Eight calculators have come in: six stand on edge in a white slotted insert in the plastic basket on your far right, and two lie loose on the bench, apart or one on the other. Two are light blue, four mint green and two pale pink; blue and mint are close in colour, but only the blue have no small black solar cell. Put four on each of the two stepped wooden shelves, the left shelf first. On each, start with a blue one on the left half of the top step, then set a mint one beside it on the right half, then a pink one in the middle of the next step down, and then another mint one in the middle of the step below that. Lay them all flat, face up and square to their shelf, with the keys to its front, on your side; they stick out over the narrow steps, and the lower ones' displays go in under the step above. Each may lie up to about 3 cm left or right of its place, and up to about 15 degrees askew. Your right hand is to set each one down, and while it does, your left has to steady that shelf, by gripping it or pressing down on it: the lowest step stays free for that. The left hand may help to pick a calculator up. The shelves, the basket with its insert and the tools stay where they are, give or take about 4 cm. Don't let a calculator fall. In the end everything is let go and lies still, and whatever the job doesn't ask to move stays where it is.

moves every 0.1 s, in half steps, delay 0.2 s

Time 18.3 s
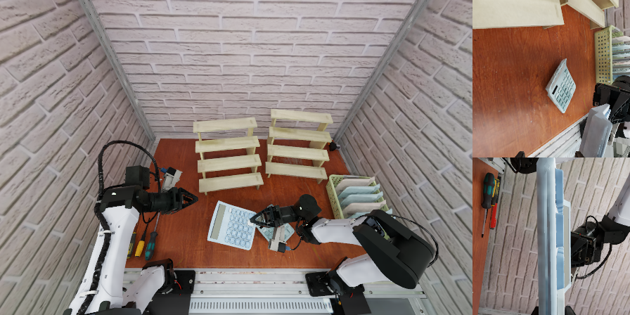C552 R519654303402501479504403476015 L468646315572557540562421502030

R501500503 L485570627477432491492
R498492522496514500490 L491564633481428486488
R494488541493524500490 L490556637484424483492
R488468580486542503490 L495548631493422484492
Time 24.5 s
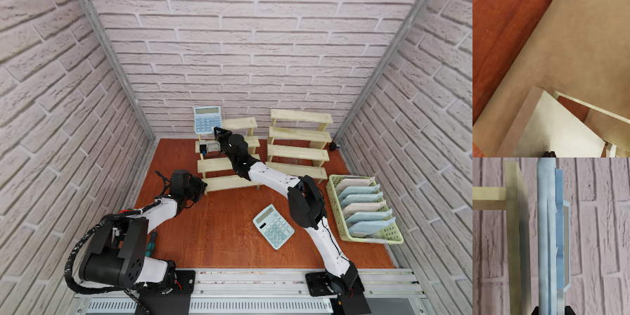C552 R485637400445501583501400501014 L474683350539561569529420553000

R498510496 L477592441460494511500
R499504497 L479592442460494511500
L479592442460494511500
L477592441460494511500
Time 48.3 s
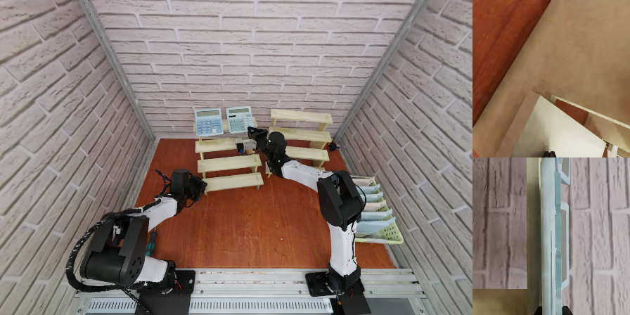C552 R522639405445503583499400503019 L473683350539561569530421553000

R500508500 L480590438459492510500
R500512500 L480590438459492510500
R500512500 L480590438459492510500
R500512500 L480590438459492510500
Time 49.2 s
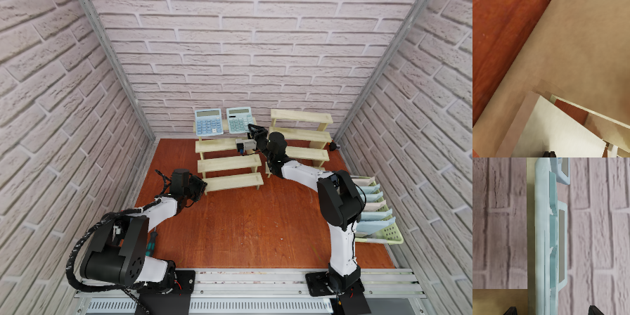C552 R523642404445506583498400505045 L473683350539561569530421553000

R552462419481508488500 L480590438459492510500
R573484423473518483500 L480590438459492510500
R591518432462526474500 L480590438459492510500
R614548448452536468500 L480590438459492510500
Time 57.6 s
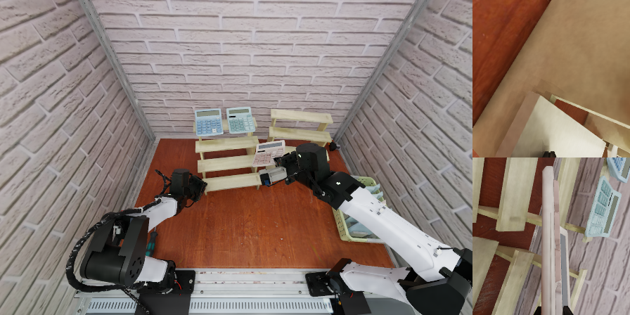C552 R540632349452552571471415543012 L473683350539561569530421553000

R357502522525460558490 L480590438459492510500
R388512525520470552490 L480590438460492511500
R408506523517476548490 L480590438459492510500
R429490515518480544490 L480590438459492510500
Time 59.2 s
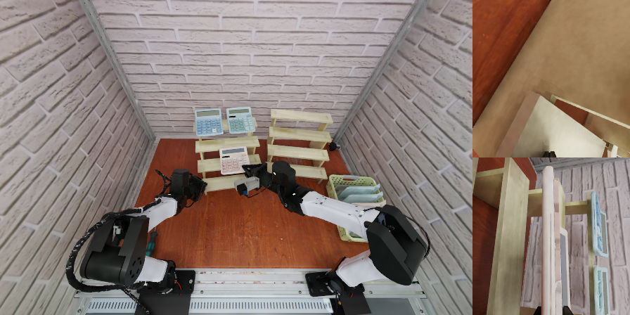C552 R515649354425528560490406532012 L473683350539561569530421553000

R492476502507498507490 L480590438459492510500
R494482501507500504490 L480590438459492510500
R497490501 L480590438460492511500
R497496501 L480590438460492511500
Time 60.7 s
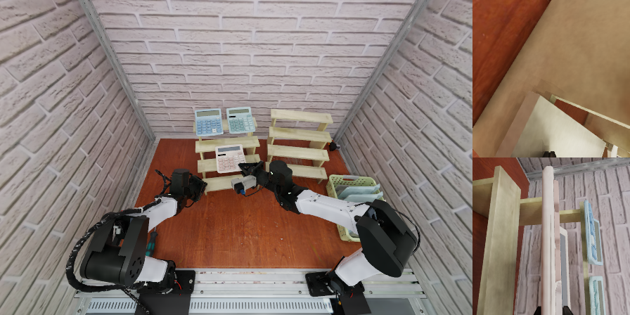C552 R510649358422523558493404528012 L473683350539561569530421553000

R489492587519498507490 L480590438459492510500
R492494582520500505490 L480590438459492510500
R495496572518498504490 L480590438459492510500
R497502569517500503490 L480590438459492510500
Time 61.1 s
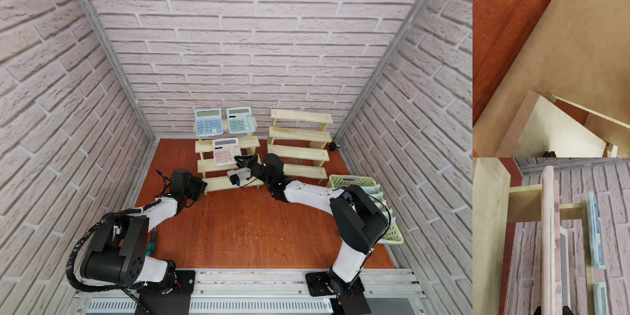C552 R506651372422517560495402522012 L473683350539561569530420553000

R500496561520498503490 L480590438459492510500
R501494552520498503490 L478590437459492510500
R505494538521498504490 L480590438459492510500
R505494529523500505490 L480590438459492510500
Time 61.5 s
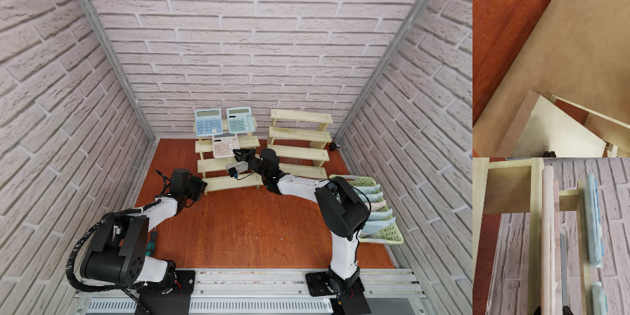C552 R505653382422512562496401514012 L473683350539561569530420553000

R507500516521500504490 L480590438459492510500
R507502511520500503490 L480590438459492510500
R509504508513500501490 L480590438459492510500
R510504506509500501490 L478590437459492510500
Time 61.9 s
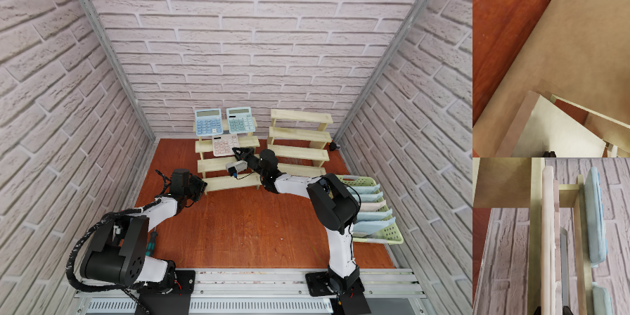C552 R504654385422506562498400506012 L473683350539561569530420553000

R511502505 L480590438459492510500
R511504505 L480590438459492510500
R511508505 L478590437459492510500
R511510505 L480590438459492510500
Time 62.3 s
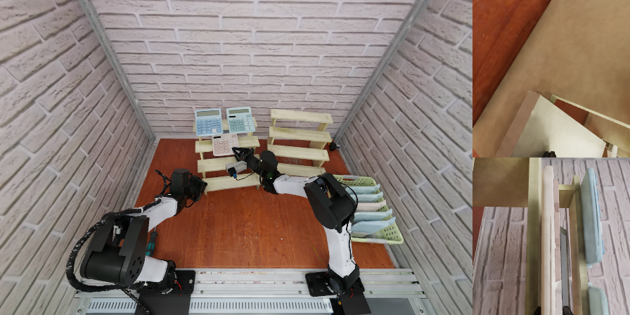C552 R504654385422502562499400502012 L473683350539561569530420553000

R510510504 L480590438459492510500
R510512504 L480590438459492510500
R508510502 L480590438459492510500
R503510499 L478590437459492510500
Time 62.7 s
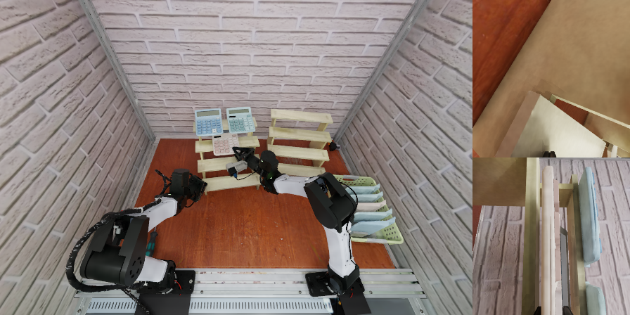C552 R505654385422502562499400501012 L473683350539561569530420553000

R501508498 L480590438459492510500
R499506497 L480590438459492510500
L478590437459492510500
L480590438459492510500
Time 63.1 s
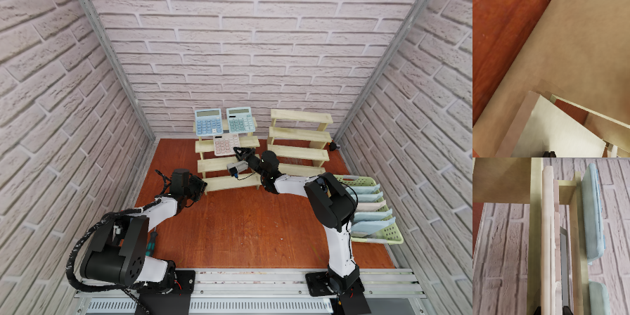C552 R505655385422503562498400502012 L473683350539561569530420553000

L480590438459492510500
L480590438459492510500
R500500500500500500535 L478590437459492510500
R500500500500500500535 L478590437459492510500
R500502500500500500526 L480590438459492510500
R500510500 L480590438459492510500
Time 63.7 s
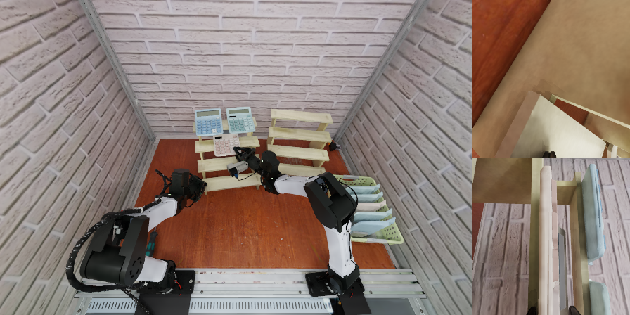C552 R505654385422501562499400500044 L473683350539561569530420553000

R500512500 L480590438459492510500
R498512499 L478590437459492510500
R500512500 L478590437459492510500
R502512497493500496500 L480590438459492510500
R505510491491500495500 L480590438459492510500
R513500475488500493500 L480590438459492510500
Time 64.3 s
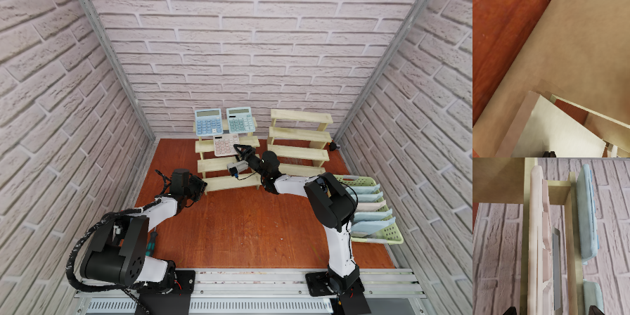C552 R505654385422501562499400500045 L473683350539561569530420553000

R522482460487500490500 L480590438459492510500
R541466441484504488500 L478590437459492510500
R557456430481510488500 L480590438459492510500
R578476431474520481500 L480590438459492510500
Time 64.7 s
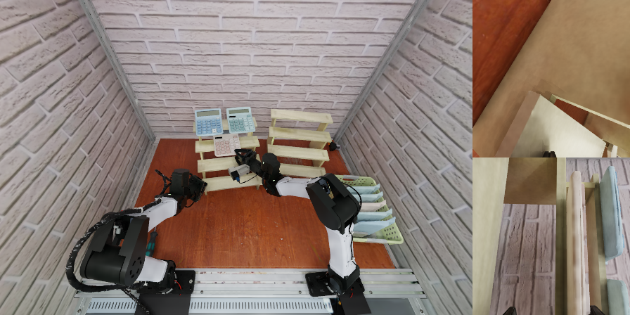C552 R509658380422512562493401509045 L473683350539561569530420553000

R592500439464530475500 L478590437459492510500
R608520458456540468500 L478590437459492510500
R621534471452546463500 L480590438459492510500
R635548482451552458500 L480590438459492510500
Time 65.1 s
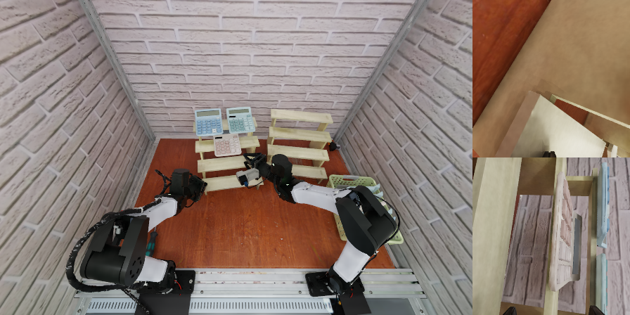C552 R521654369430528566484404523045 L473683350539561569530420553000

R647560490450554455500 L480590438459492510500
R657562493449556452495 L478590437459492510500
R659546494451556453495 L478590437459492510500
R659524486456556454500 L480590438459492510500
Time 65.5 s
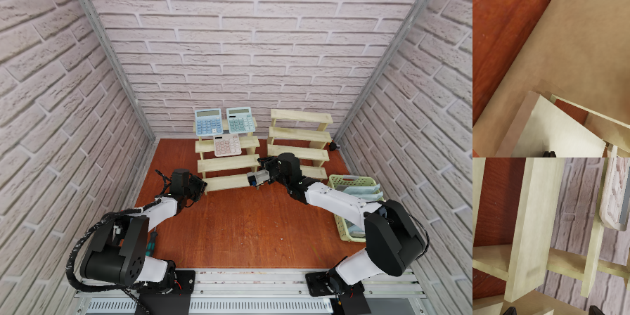C552 R541663367456556570473418550044 L473683350539561569530420553000

R660512477458556453500 L480590438459492510500
R662508462458556450500 L480590438459492510500
R666504452457556448500 L478590437459492510500
R666500440457556443500 L478590437459492510500
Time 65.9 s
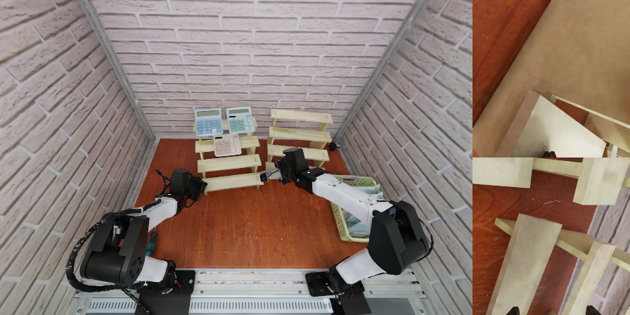C552 R563667366489577563473437573041 L473683350539561569530420553000

R667500431457556440500 L480590438459492510500
R664498420453554438495 L480590438459492510500
R663492415454554437495 L478590437459492510500
R660480413453550436495 L478590437459492510500
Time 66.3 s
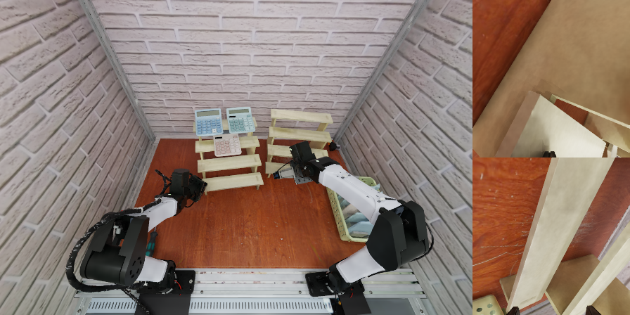C552 R585666360524586546481458589039 L473683350539561569530420553000

R655470412453548436500 L480590438459492510500
R644466419454542441500 L480590438459492510500
R632462424454538446500 L480590438459492510500
R608462435460530454500 L478590437459492510500
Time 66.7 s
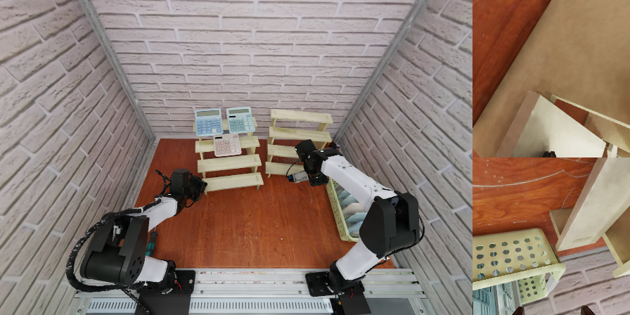C552 R606664351555582518496480598035 L473683350539561569530420553000

R588462449465524462500 L480590438459492510500
R563464459473516472500 L480590438459492510500
R546468467479510477500 L478590437459492510500
R528472473484506483500 L478590437459492510500
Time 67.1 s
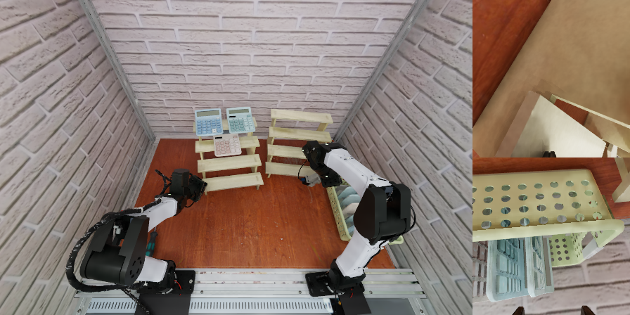C552 R620662345568573498509495599035 L473683350539561569530420553000

R521474478487502487500 L480590438459492510500
R516476482488502488500 L480590438459492510500
R515478483490500489500 L478590437459492510500
R514478485489500491500 L478590437459492510500
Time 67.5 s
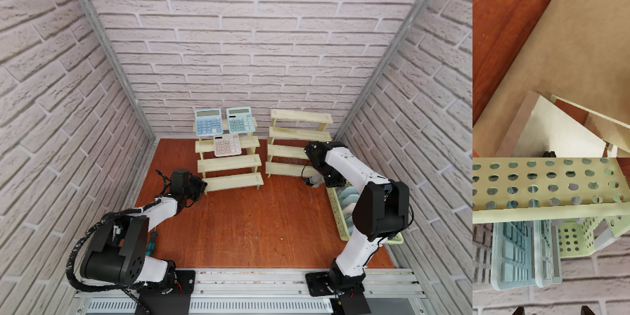C552 R621661344570571494511497599035 L473683350539561569530420553000

R512480484489500491500 L480590438459492510500
R511482486491500492500 L480590438459492510500
R508490486493500493500 L478590437459492510500
R505494491495500497500 L480590438459492510500
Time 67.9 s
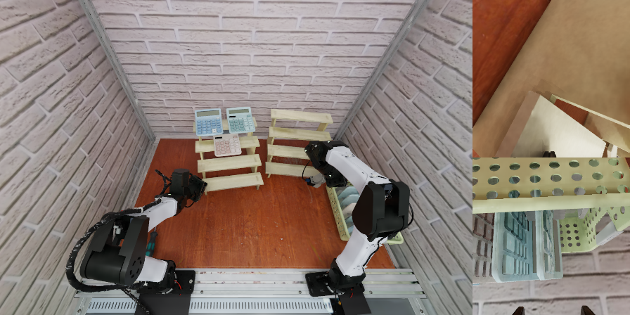C552 R623659343572569493511499599035 L473683350539561569530420553000

R503498495 L480590438459492510500
L480590438459492510500
L480590438459492510500
L480590438459492510500
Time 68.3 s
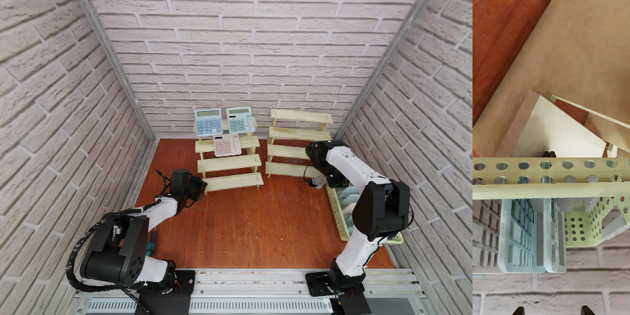C552 R623658342573568491511501599035 L473683350539561569530420553000

L478590437459492510500
R503508507503500502500 L480590438459492510500
R508516514506498501500 L480590438459492510500
R523534516506498501500 L480590438459492510500
R534552517506498501500 L480590438459492510500
R545560507503498499500 L480590438459492510500
R546558505503498499500 L478590437459492510500
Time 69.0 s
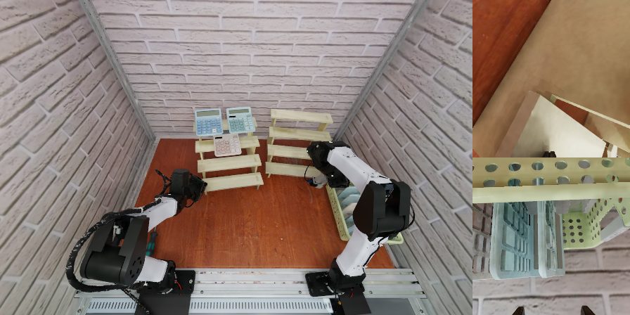C552 R626662343573568491512500599035 L473683350539561569530420553000

R536544503503498499500 L478590437459492510500
R526532504 L478590437459492510500
R515518507 L480590438459492510500
R507512504503496499500 L480590438459492510500
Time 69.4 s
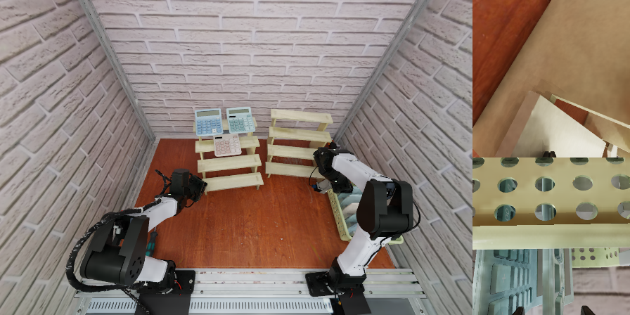C552 R633670341573568488514502599035 L473683350539561569530420553000

R504502505 L480590438459492510500
L478590437459492510500
R502500501503498499465 L478590437459492510500
R502500501503498499465 L480590438459492510500
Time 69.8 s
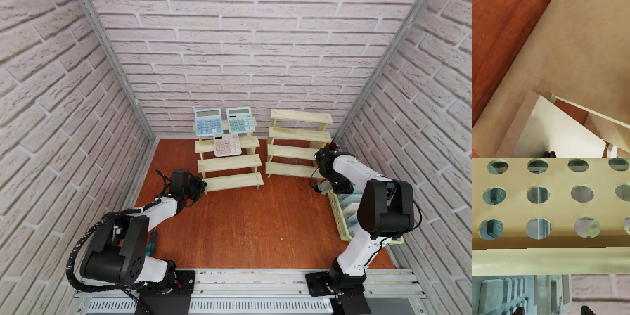C552 R634671342573568489513502599035 L473683350539561569530420553000

R500500500503498499486 L480590438459492510500
R500500500503500499489 L480590438459492510500
R500502500503500499489 L478590437459492510500
R500500500502500501489 L478590437459492510500
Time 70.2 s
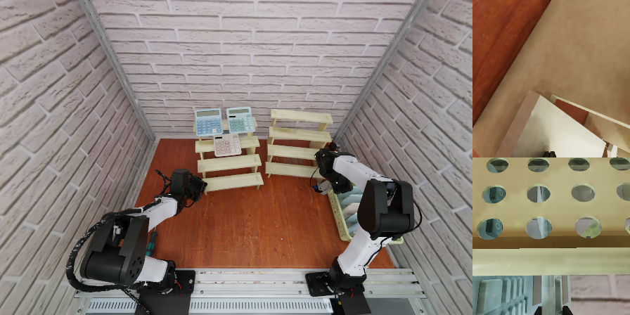C552 R634671342573568490512502599011 L473683350539561569530420553000

R499494497 L480590438459492510500
R497488493497500501490 L480590438459492510500
R496464491494500501490 L480590438459492510500
R494438487490500501490 L480590438459492510500
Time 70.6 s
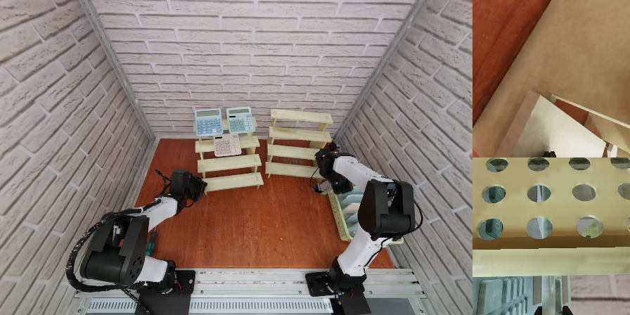C552 R634671342573567490512501599011 L473683350539561569530420553000

R493400489492500502490 L478590437459492510500
R494370491 L478590437459492510500
R495350485507500500490 L480590438459492510500
R495340478517500499490 L480590438459492510500
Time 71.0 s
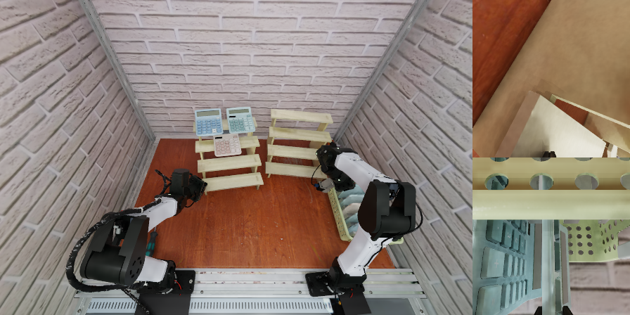C552 R634662343573568489512503599011 L473683350539561569530420553000

R480350478534498502490 L480590438459492510500
R466364491548494506490 L480590438459492510500
R433396517559484515490 L480590438459492510500
R404420544568474523490 L478590437459492510500
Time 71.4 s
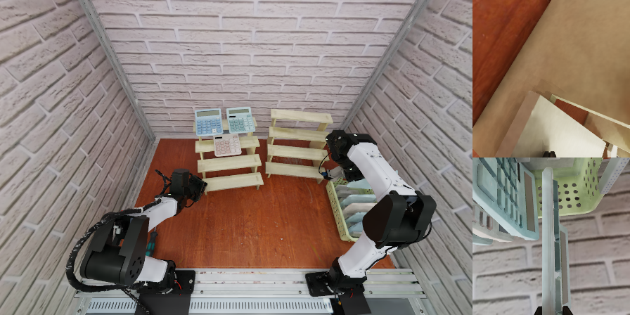C552 R633640342573569500512487598011 L473683350539561569530420553000

R376442567573464531490 L480590438459492510500
R361456576574460536490 L480590438459492510500
R349468574569454540490 L480590438459492510500
R340470573567452544490 L480590438459492510500
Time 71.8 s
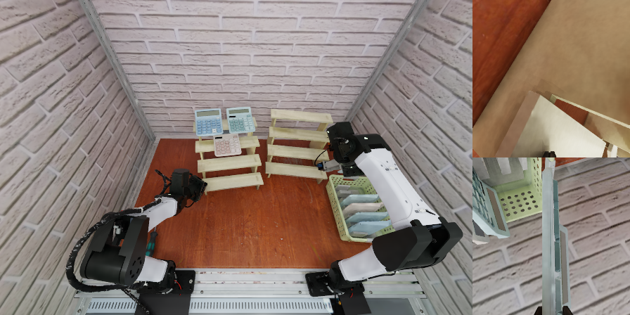C552 R618632346562571533499459591011 L473683350539561569530420553000

R333470561564448544490 L478590437459492510500
R326466553562444545490 L478590437459492510500
R324454542560440544490 L480590438459492510500
R324440535560438544490 L480590438459492510500
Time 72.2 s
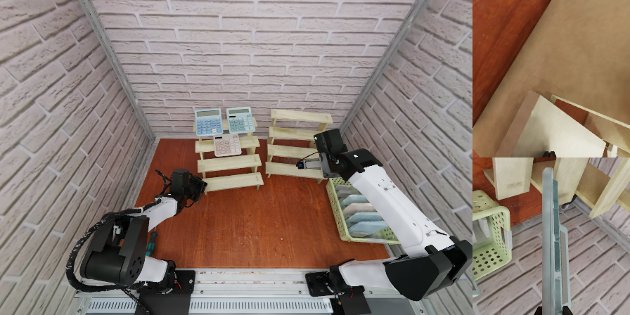C552 R596635352537569562486438577011 L473683350539561569530420553000

R326414522563438546490 L478590437459492510500
R329394514565438547490 L480590438459492510500
R336368500568438549490 L480590438459492510500
R339350490570438550490 L480590438459492510500
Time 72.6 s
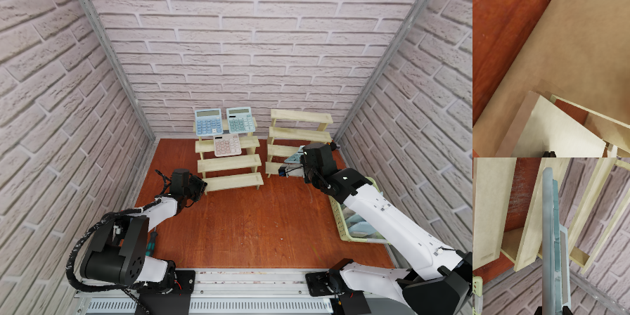C552 R573634353505559581476422558011 L473683350539561569530420553000

R347336474571438553490 L480590438459492510500
R353326461572438554490 L480590438459492510500
R360324444570436557490 L480590438459492510500
R366322431571436560490 L480590438459492510500
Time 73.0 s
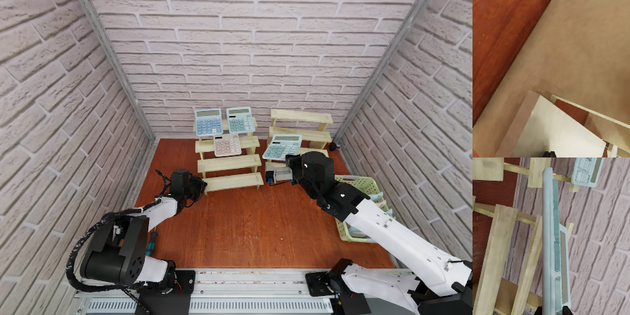C552 R552623350473537589478408531011 L473683350539561569530420553000

R371348423565436559490 L478590437459492510500
R374372418558436559490 L478590437459492510500
R384432429540440550490 L478590437459492510500
R391482444526446542490 L480590438459492510500
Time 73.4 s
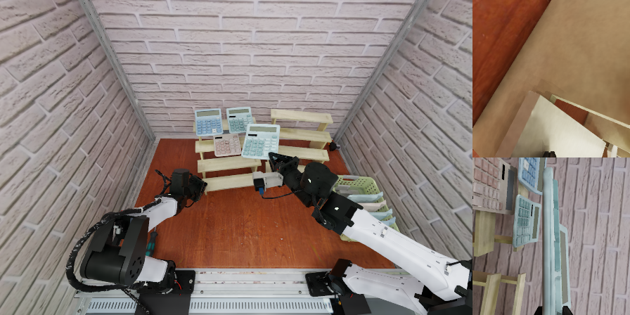C552 R533614342443510582491401506011 L473683350539561569530420553000

R408542467507456530490 L480590438459492510500
R422578478495464523490 L478590437459492510500
R444590484486472519490 L478590437459492510500
R457586490483478520490 L480590438459492510500
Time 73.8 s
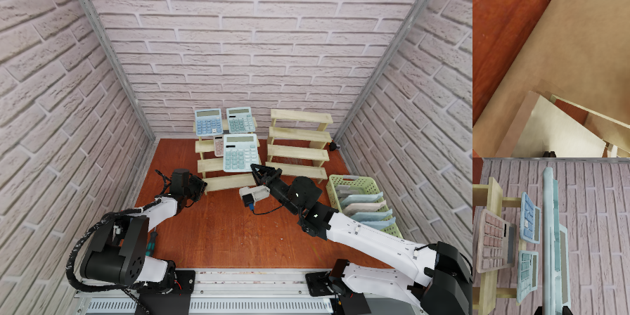C552 R520630338429509570494400507011 L473683350539561569530420553000

R470572491483482520490 L480590438459492510500
R480562495484486518490 L480590438459492510500
R486536496488490519490 L478590437459492510500
R487516499493492519490 L478590437459492510500
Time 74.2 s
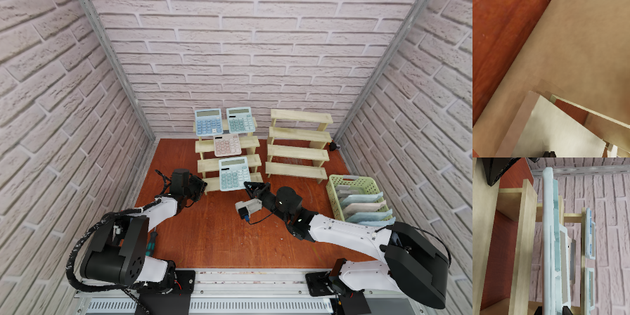C552 R517657336426525562488404525011 L473683350539561569530420553000

R484488499499492521490 L478590437459492510500
R481472500504492521490 L480590438459492510500
R478458501507492523490 L480590438459492510500
R478454501510492522490 L480590438459492510500
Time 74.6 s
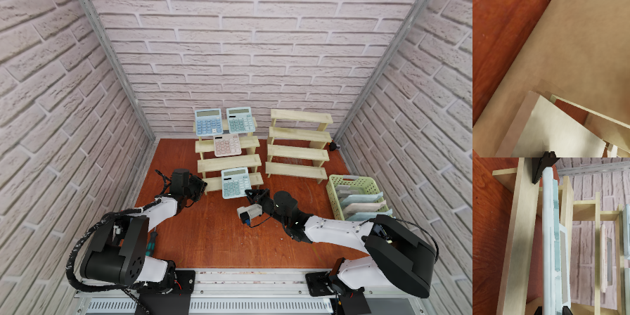C552 R519666336427532560486406532011 L473683350539561569530420553000

R478452501508492521490 L480590438459492510500
R478452501509494520490 L478590437459492510500
R477452502509494520490 L480590438459492510500
R477452502509494520490 L480590438459492510500
